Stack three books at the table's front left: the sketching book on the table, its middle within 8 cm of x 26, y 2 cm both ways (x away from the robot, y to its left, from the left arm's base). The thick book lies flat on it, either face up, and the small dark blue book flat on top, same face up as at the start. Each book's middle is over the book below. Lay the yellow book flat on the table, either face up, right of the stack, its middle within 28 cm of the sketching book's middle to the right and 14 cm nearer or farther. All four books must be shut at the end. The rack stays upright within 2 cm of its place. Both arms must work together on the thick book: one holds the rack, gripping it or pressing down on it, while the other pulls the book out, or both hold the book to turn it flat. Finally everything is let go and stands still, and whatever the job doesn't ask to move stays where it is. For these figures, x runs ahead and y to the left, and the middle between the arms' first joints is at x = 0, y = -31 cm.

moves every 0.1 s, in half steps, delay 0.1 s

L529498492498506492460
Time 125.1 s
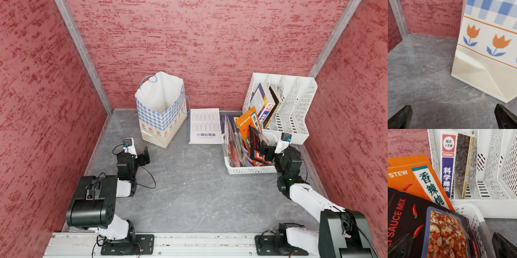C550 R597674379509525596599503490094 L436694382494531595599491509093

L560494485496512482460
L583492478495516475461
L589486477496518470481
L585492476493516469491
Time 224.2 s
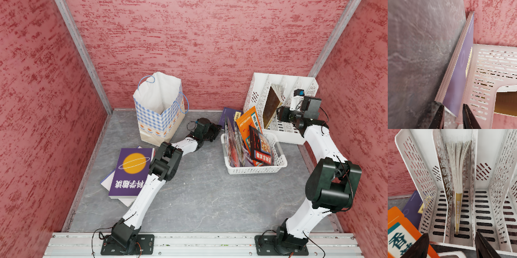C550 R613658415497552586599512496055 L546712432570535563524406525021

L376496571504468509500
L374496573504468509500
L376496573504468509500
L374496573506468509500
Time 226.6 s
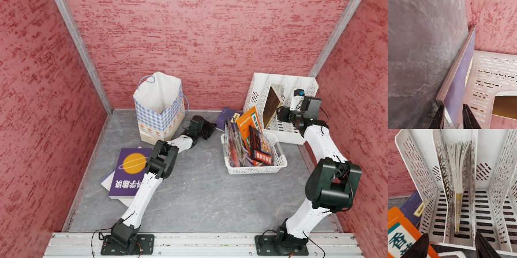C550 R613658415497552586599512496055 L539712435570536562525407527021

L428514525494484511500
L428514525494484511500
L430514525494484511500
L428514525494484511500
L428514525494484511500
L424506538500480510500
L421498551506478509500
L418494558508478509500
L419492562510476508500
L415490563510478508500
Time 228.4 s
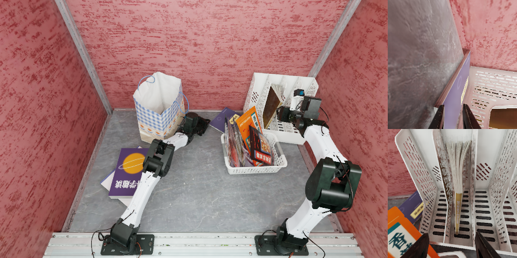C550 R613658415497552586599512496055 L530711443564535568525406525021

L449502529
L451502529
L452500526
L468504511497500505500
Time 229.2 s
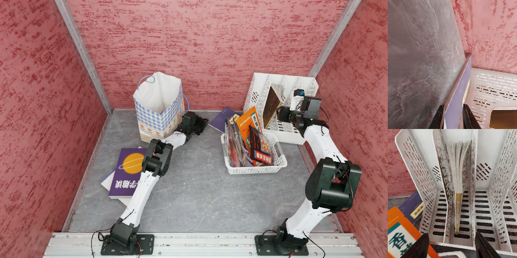C550 R613658415497552586599512496055 L527712444565536567525407526021

L487508488493502506500
L489506486493502506500
L490508484493502506500
L492510481491502506500
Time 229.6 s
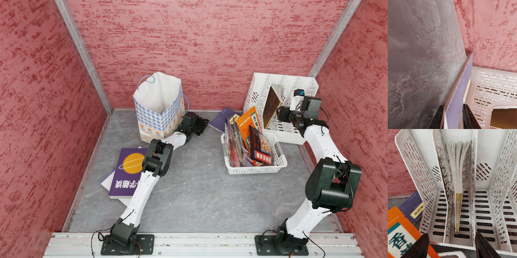C550 R613658415497552586599512496055 L528712443566536566525407526021

L495512478489502506500
L494512479489502506500
L488512482489502506500
L483512487489500506500
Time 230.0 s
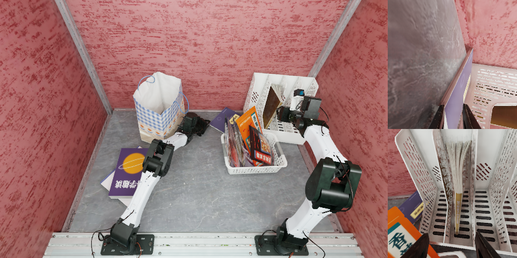C550 R613658415497552586599512496055 L530712442567536565526407525021

L480512490489500506500
L478512490489500506500
L480512490489500506500
L478512490489500506500
L478512490489500506500
L478512490489500506500
L474504483491506506514
L471498478493514504514
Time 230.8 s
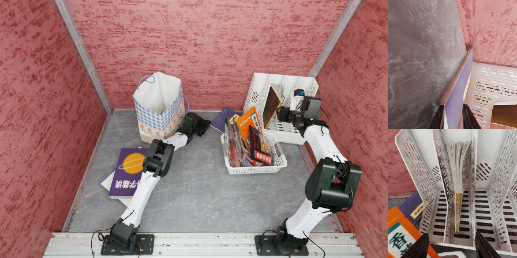C550 R613658415497552586599512496055 L531712441568536564526407526024

L479492470496516503508
L492490463498518500500
L506492460498512502500
L522494459498506502500
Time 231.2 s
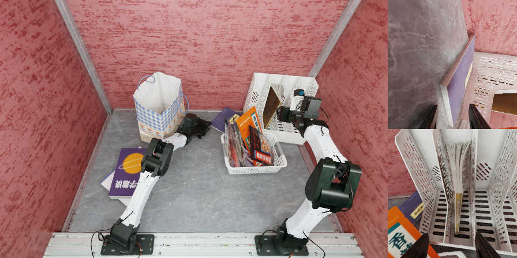C550 R613658415497552586599512496055 L532712435573537558528407525035

L534494458
L547494451
L548498455
L538500466496496501500
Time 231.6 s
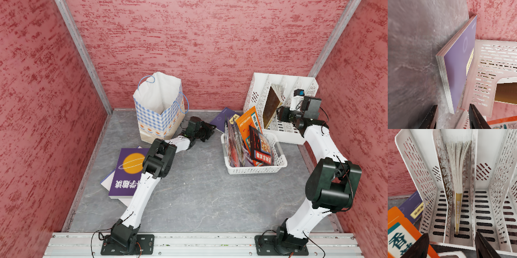C550 R613657415497552586599512496055 L539712428575537555529407522035

L513500485496492501500
L502506498496490503500
L497512507496490503500
L496514509496492503500
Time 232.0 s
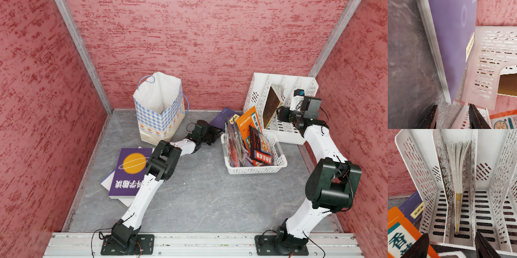C550 R613657415497552586599512496055 L546712423576536554529407522035

L499514515495492503500
L500514520496492503500
L499516525496492503500
L496514527496492501500
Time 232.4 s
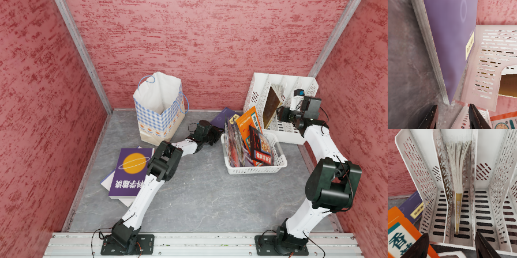C550 R613657415497552586599512496055 L549712423576537554529407522035

L492514528496492503500
L492514528496492503500
L489514525496494503500
L486514521496494503500
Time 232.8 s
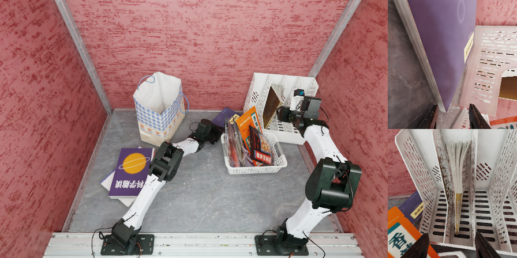C550 R613657415497552586599512496055 L551712425575537555529407523035

L483514516496494503500
L483514516498494502500
L483516516498494502500
L483514516498494502500
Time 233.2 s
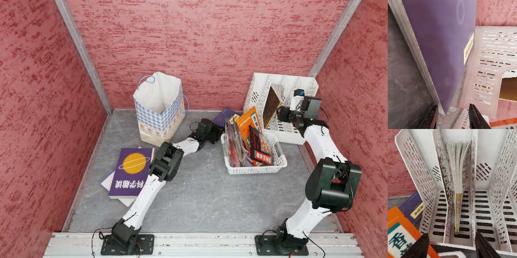C550 R613657415497552586599512496055 L551712426575537554529407523035

L483514516498494502500
L483514516498494502500
L483514518498494500500
L486512523500494500500
L491510524502494498500
L491508524503494495500
L489506527505492495500
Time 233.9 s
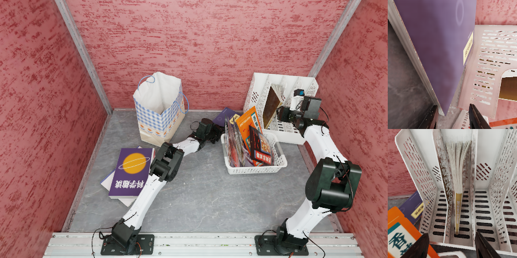C550 R613657415497552586599512496055 L552712426576536554528407522035

L488504529507490492500
L486500530507490492500
L484498530509490492500
L484496532511490492500
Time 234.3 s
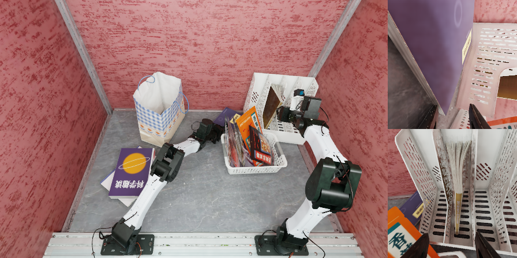C550 R613657415497552586599512496055 L554711426578533553526406521035

L486494530510490490500
L484492532512490489500
L480490531512488489500
L478490531512488489500
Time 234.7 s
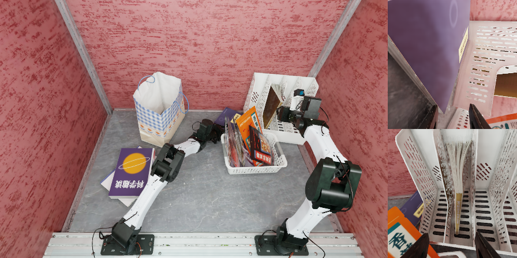C550 R613657415497552586599512496055 L555710426580530553523405520035

L476488532514486489500
L474486532514486489500
L472484532516486488500
L472482534516486487500
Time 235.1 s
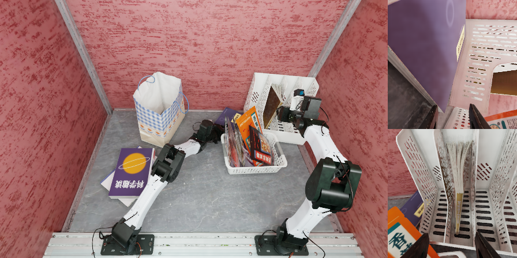C550 R613657415497552586599512496055 L556710426581526553520404518035

L470480535516486487500
L470482535514486489500
L469486539512484491500
L469488539511484494500
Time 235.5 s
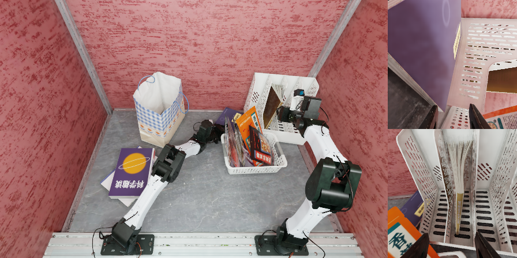C550 R613657415497552586599512496055 L556709426582522553516403516035

L470488541511484496500
L470490541509484496500
L468490543509484496500
L466490542509484496500
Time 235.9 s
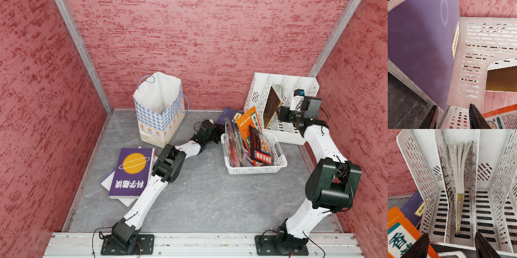C550 R613657415497552586599512496055 L557708426583521552515402515035

L466492542509482496500
L464492544508482498500
L467492546508482498500
L500500500500500500500
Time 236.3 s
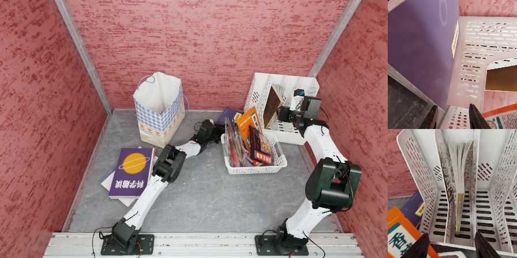C550 R613657415497552586599512496055 L558708426583520552515402514035

L500500500
L495502503
L489502508
L489502508
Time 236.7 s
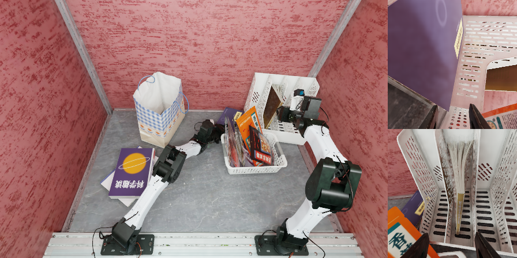C550 R613657415497552586599512496055 L558708426583520552515402514035

L489502508
L489502508
L489500508
L489502508
L491500506
L491500506
L491502506
L489502506
L489502506500496502500
L489504506499494504500
L487504505499494506500
L487506505499492506500
L487506505500492508500
L490506510498494509500
